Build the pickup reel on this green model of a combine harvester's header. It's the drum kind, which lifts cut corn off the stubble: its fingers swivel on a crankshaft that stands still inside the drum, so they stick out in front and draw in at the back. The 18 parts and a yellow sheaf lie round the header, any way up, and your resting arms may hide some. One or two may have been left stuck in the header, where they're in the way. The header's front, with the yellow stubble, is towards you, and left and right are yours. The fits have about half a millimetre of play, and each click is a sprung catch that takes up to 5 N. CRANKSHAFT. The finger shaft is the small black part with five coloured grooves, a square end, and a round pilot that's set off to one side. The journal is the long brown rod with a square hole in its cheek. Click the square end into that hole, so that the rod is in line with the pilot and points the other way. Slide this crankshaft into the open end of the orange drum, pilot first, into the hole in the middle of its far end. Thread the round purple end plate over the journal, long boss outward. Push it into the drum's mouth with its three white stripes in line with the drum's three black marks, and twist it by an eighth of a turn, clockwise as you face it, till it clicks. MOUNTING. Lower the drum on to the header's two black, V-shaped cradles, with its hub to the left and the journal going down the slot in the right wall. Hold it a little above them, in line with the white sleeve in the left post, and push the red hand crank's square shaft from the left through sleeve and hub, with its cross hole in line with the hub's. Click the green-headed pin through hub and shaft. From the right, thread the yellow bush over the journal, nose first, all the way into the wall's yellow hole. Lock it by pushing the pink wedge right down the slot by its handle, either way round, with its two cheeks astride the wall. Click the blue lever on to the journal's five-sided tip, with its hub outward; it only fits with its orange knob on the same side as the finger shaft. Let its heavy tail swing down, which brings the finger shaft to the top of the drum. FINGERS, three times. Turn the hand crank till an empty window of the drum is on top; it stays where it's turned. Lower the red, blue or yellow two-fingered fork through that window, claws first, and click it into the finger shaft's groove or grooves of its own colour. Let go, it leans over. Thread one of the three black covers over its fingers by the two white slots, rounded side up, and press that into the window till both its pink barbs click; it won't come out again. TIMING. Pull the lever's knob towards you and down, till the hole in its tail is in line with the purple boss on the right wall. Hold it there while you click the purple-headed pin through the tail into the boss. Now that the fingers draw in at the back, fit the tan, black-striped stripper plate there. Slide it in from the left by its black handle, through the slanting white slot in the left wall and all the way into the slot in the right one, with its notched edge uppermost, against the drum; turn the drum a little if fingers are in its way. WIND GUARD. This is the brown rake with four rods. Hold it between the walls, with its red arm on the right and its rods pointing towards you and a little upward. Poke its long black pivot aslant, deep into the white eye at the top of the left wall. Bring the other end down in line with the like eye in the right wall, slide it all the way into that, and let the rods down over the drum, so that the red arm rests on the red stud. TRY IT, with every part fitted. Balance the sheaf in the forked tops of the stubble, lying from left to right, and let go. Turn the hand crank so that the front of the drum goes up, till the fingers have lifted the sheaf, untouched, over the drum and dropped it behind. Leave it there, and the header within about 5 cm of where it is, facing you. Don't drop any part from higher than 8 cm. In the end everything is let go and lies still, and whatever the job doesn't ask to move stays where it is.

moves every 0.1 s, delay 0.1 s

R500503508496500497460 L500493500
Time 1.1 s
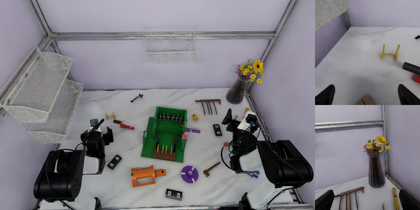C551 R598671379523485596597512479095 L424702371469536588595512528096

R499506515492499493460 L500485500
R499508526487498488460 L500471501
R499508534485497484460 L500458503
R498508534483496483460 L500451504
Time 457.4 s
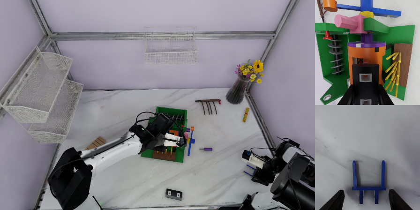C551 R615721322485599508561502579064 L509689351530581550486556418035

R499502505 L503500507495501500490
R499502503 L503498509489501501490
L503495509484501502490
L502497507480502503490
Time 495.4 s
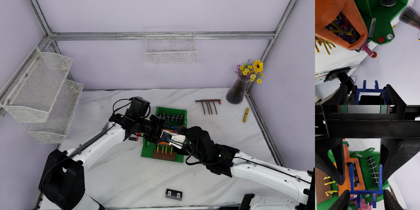C551 R517672349453550573535435567048 L514672350580559513537436567059

R504506500499501497490 L502490497502501497500
R503506500 L501492499
R502506499 L501496501
R501505499 L501499503
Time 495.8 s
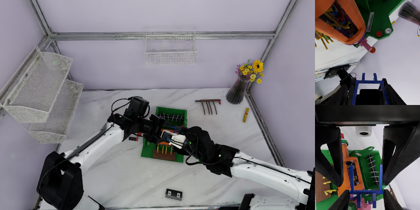C551 R517672349455550574535435567048 L514670348581557512537434566059

R501504499 L501501503501499500460
R500503499 L501501504501499500460
L500502502500499501460
L500502503500499501460
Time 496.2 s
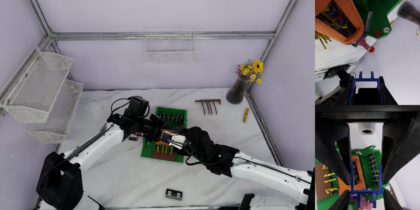C551 R518673349455551573535435567048 L514669349582556512536433565043

L500502502500499501460
L500502503
L500502503
L499502503
L500502503
L500502502
L500501502
L500501502
L500501502
hold
L500501502
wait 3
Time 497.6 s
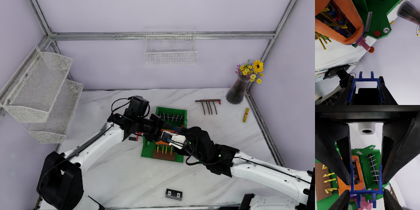C551 R518673349455551573535435567048 L514669349582556512536433565043

hold
R500501499500500500514
R500501500500500500512
R500501499500500500511
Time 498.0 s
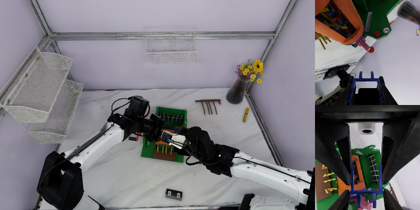C551 R518673349455552573534434567059 L514670350580558514536434565043

L501498497
L501497496499502498490
L501497496499502498490
R501497497 L502497496499502498490
R502495494 L502497495499502498490
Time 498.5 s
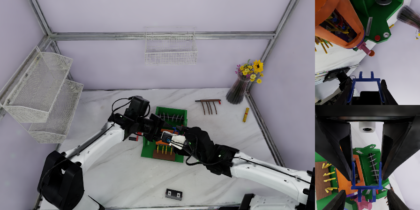C551 R518673349456552573534434567059 L514671350580558514536434566043

R505492489 L501497496
R508489487 L500498498
R509488488 L500498498
R509489490
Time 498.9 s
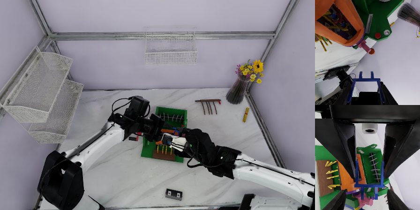C551 R519672346455552573533434567059 L514670349581557513536434566043

R508493491
R507494491
R507494491
R507493491
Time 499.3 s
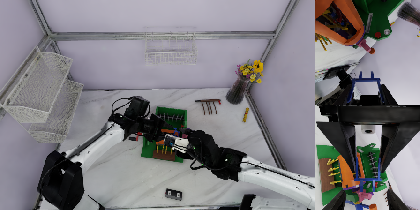C551 R520670344455552573533434567059 L514670349581557512536434566043

R507493492
R506494494
R504496497
R503497498
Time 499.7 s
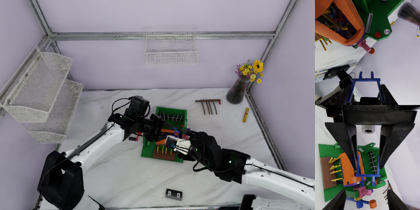C551 R522669342455552573533434567059 L514670349581557512536434566043

R502497498
R502496498
R502496498
R502496499
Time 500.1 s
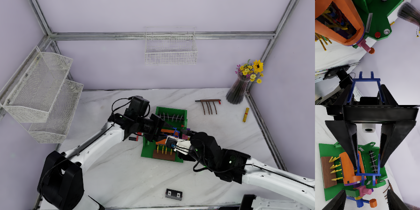C551 R522669342456552573533434567059 L514670349581557512536434566043

R501497499
hold
hold
hold
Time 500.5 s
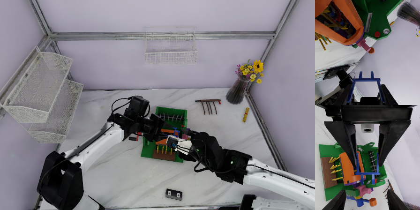C551 R522668341455551573535434567059 L514670349581557513536434565043

R496504495495498500493 L501503503503501504490
R493509489491496499493 L502505506506502508490
R488515479485494498495 L503507511510504514490
R483517472481492498500 L505510515514506519490
